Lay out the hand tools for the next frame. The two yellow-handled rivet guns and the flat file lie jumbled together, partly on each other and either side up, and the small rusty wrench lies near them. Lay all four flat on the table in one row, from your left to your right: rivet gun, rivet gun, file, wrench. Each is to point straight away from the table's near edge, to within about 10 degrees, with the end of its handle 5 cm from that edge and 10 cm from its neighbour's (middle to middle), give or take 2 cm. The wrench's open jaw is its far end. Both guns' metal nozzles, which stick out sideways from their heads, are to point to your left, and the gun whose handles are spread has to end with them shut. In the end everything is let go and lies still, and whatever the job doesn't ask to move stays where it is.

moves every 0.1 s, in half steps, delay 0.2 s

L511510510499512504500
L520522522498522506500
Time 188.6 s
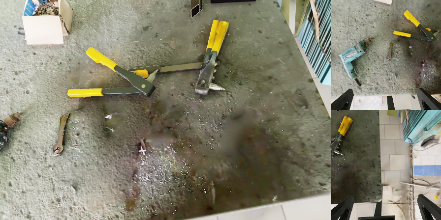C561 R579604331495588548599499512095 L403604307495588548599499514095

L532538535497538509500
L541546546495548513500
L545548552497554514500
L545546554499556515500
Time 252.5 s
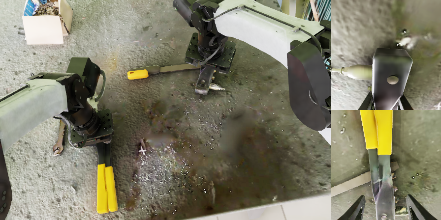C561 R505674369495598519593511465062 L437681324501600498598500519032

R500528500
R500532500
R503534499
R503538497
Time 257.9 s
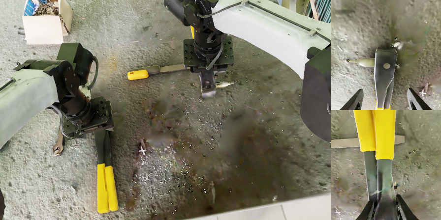C561 R503661356496599512600504502031 L437669328501600504597498523065

R466454494517454512490 L437452480486516504500
R466456494517456512490 L424472481486520504500
R465458490515456512490 L424488488489524502494
R465458492515456512490 L432504495490530503494
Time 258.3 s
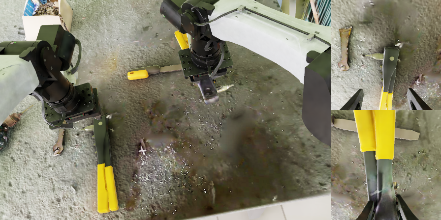C561 R501662352495599510597503523031 L431659329501600504597498524065

R465458492515458512490 L435516498490532503500
R465460490512458513490 L435536503491530501500
R464460489512456513490 L438550508491530501500
R465460490512458513490 L445552510493530502500
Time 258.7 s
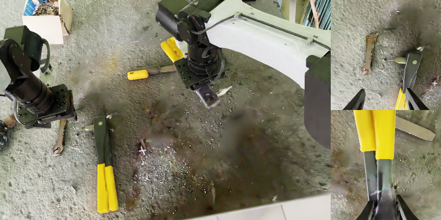C561 R499662348494599509591502541031 L418660329501600503598499520060

R463460485512452513490 L469564504493526502500
R461462480512446513490 L488572498494524500500
R457464476512442513490 L501556492492520499500
R454468473511438512490 L505534493492518499500
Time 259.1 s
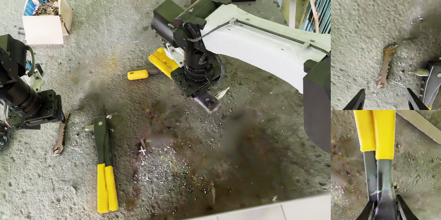C561 R497663344494600507581501558031 L408668332500600503599499514060

R454488473511438512490 L506514496494514500500
R455508471510438514490 L506508494494514500500
R462530480508450513490 L506508489491512501500
R465534492507464515490 L507508486489512500500
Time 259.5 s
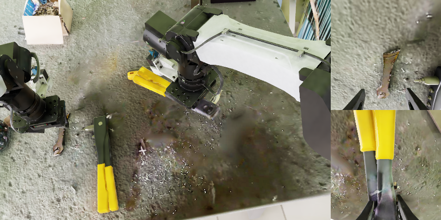C561 R494665339494600505562500578031 L408672332500600503599499512060

R464528506510476519490 L507508486489512500500
R464524513510482519490 L507508486489512500500
R464520513509486518490 L507508486489512500500
R466516511507488517490 L507508486489512500500
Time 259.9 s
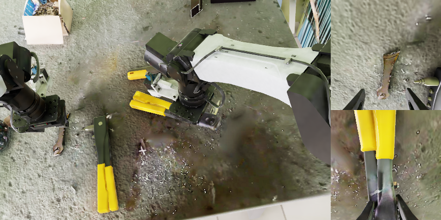C561 R493674335494600504549500587031 L408672333500600504599499512060

R470518506505492515490 L507508486489512500500
R475520504502494511490 L505506485490510499500
R478520501500494511490 L504502489492508499500
R481522500499494508490 L504498495496506501500
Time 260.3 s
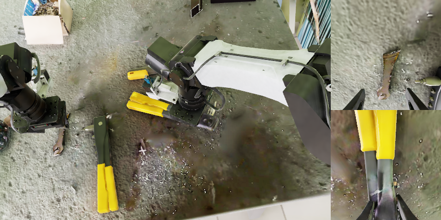C561 R492677336490599507546498589031 L408673332500600502600500510060

R483528500499494508490 L503496499
R484530498497496508490 L502496501
R486528497498496506490 L504496501
R487526495496496505490 L504496501
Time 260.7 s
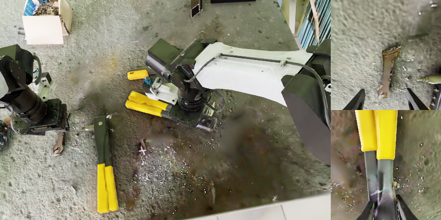C561 R491678336489599508545498589031 L408674331500600500600500508060

R489522496496496505490 L504496501
R489522494497496503490 L504496501
R489522494497496503490 L504496501
R491522495497496503490 L504496501
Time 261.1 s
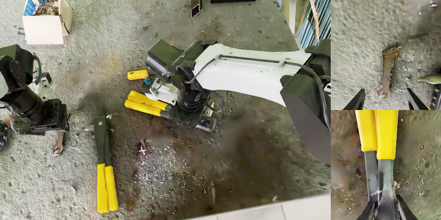C561 R490679337488599508545498589031 L408674331500600500600500507060

R491522495497496503490 L504496501
R491522495497496503490
R491520495497496503490
R491520495497496503490
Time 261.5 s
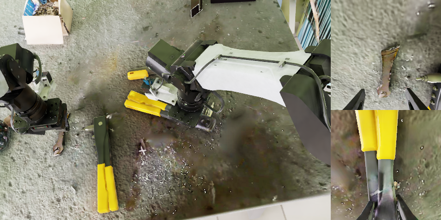C561 R490679337488599509545498589031 L408673331500600499600500507060

R492520493495496502490
R492520493495496502490
R492518493495496502490
R494518494495496502490
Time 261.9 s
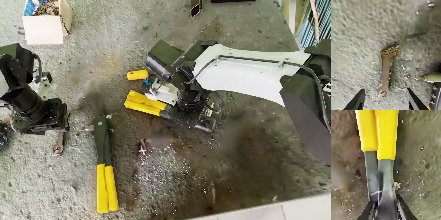C561 R490679337487599509545498589030 L408673331500600499600500507060

R494516494
R494518492
R496516492
R496516492
R496516492
R496516492
R496516492
R496516492
R496516492
R496516492
R498512493
R503508492
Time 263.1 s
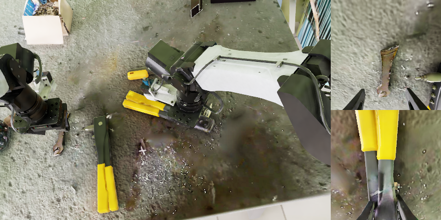C561 R489680337486599508545499589030 L408673331500600499600500506060

R503504492
R505504493
R505504493
R505504493 L500506500
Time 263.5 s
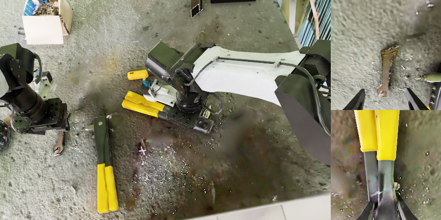C561 R488681337485599508544500590030 L408673331500600499600500506060

R505504493 L500512500
R505504493 L499516502
R505504493 L501520503
R505502493 L502524501
R505502493 L500522500
R504502495 L501526496
R504502495 L500528494
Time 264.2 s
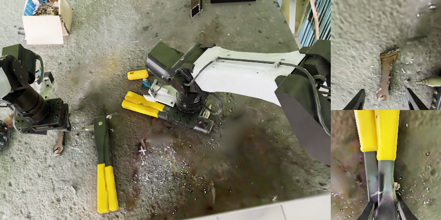C561 R488681337485599508544500590030 L408675331500600499600500506060

R502502494 L501528492
R503502497 L500528494
R503502497 L500528494
R503502497 L500528494
